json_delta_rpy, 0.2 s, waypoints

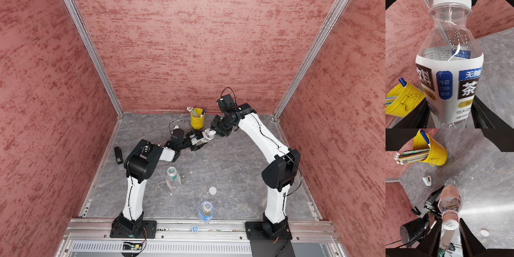R 411 -65 219, 31 34 -89, -38 -81 -44, 29. L 449 -19 107, 47 -86 -19, -83 -36 -43, 62. Camera -118 51 875, 64 -1 -77, 1 -100 2

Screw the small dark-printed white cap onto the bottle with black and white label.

{"right": {"position": {"x": 3.7, "y": -0.6, "z": 3.6}, "rotation": {"roll": 7.1, "pitch": 11.1, "yaw": -23.9}, "grip": 0.00}, "left": {"position": {"x": 3.9, "y": 2.1, "z": 3.9}, "rotation": {"roll": 0.3, "pitch": -1.6, "yaw": 1.5}, "grip": 0.23}}
